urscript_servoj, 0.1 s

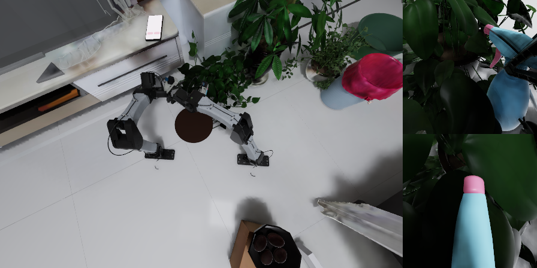R joints 60 127 123 -76 43 77, 329 35 174, 65 -22 -73, -34 -94 -2, 32. L joints 0 88 62 -26 61 47, 354 164 205, 31 -87 -38, -94 -34 1, 71. Camera -76 -12 882, 26 6 -97, 7 -100 -4
servoj([1.0489, 2.2085, 2.1427, -1.3210, 0.7425, 1.3362]) # right
rq_move(166) # right
servoj([0.0027, 1.5332, 1.0884, -0.4593, 1.0655, 0.8210]) # left
rq_move(59) # left

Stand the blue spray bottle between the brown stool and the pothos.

servoj([1.0443, 2.1983, 2.0647, -1.2962, 0.8200, 1.3609]) # right
rq_move(255) # right
servoj([0.0043, 1.5336, 1.0842, -0.4642, 1.0663, 0.8259]) # left
rq_move(56) # left
